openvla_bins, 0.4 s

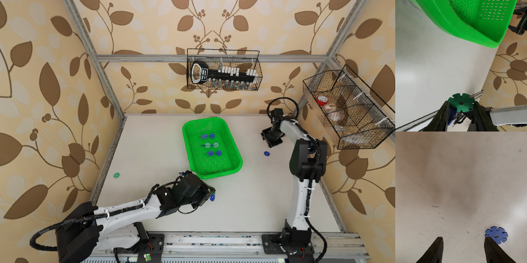R 400 64 1030, 2 45 89, 38 82 -43, 49. L 57 261 768, 71 12 70, 52 -76 -39, 31. Camera 882, 0 -64 -77

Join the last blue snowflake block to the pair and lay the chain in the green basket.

128 123 131 133 129 128 134 128 128 128 128 128 128 54
